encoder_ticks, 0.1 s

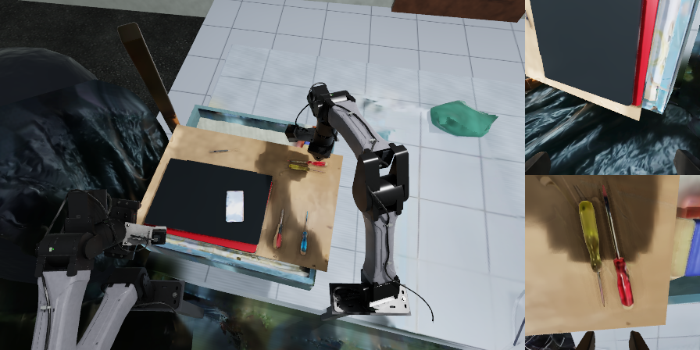R joints 16 126 111 -72 1 -54, 420 -191 91, 4 0 -100, 94 -34 3, 27. L joints 2 35 47 -73 6 99, 150 306 181, 49 -7 -87, -86 12 -50, 92. Camera -100 -36 914, 47 2 -88, 2 -100 -2
2230,3481,3307,1226,2063,1429,27,2070,2441,2586,1221,2111,3172,92

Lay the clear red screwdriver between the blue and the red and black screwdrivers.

2210,3534,3381,1177,2055,1272,26,2070,2441,2586,1221,2111,3172,92
